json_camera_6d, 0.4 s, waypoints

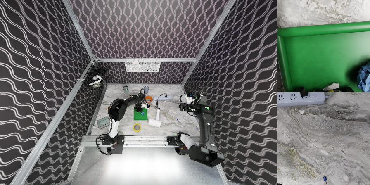R 417 126 739, 1 7 100, 100 0 -1, 93. L 26 200 953, 24 61 76, -7 79 -61, 45. Camera 887, -1 -63 -78
{"right": {"position": [0.417, 0.126, 0.739], "rotation": [0.004, -0.998, 0.066, 1.000, 0.004, -0.013], "gripper": 0.093}, "left": {"position": [0.026, 0.200, 0.953], "rotation": [0.969, -0.093, -0.228, -0.068, 0.787, -0.613], "gripper": 0.045}}

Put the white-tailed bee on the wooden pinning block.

{"right": {"position": [0.417, 0.126, 0.739], "rotation": [0.005, -0.998, 0.068, 1.000, 0.004, -0.014], "gripper": 0.093}, "left": {"position": [0.014, 0.171, 0.911], "rotation": [0.975, -0.078, -0.209, -0.071, 0.780, -0.622], "gripper": 0.044}}
